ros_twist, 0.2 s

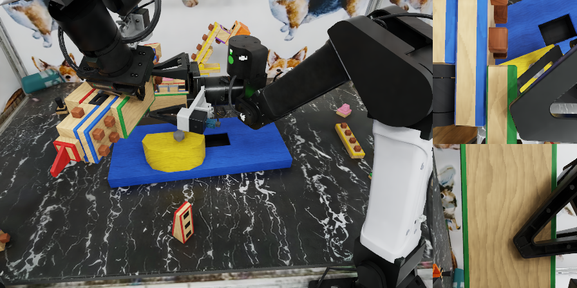R 302 59 225, -10 100 2, 1 -2 100, 89. L 271 83 247, 46 -12 -88, -28 -96 -1, 16. Camera -158 -35 505, 74 -4 -67, -6 -100 0

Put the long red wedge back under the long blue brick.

right_twist: {linear: {x: -0.002, y: 0.029, z: 0.000}, angular: {x: 0.00, y: 0.00, z: 0.00}}
right_gripper: {position: 0.090}
left_twist: {linear: {x: 0.000, y: 0.000, z: 0.000}, angular: {x: 0.00, y: 0.00, z: 0.00}}
left_gripper: {position: 0.000}
